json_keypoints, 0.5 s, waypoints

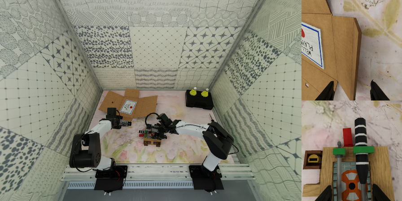R 236 33 52, 5 61 -79, 100 -9 0, 56. L 345 302 48, 50 -8 -86, -85 12 -51, 49. Camera -94 53 859, 63 0 -77, 0 -100 0
{"right": {"points": [230.2, -40.2, 147.4, 198.5, 35.8, 52.4, 273.8, 29.3, 52.1]}, "left": {"points": [284.3, 311.5, 151.3, 315.2, 306.6, 30.5, 373.8, 298.3, 65.3]}}

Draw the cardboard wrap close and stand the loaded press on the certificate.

{"right": {"points": [229.8, -41.3, 145.5, 199.3, 34.3, 50.2, 272.0, 27.9, 49.8]}, "left": {"points": [284.1, 311.5, 151.2, 333.2, 304.1, 41.1, 355.5, 300.9, 54.4]}}
